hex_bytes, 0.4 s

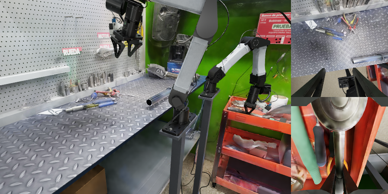R 706 523 1058, -5 100 -1, -61 -4 -79, 17. L -90 85 718, -30 91 29, 69 0 72, 65. Camera 352, 0 36 93, 100 0 0

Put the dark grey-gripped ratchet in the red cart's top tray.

79E8218FC7C07D87E3FFF8008008008008008004BA
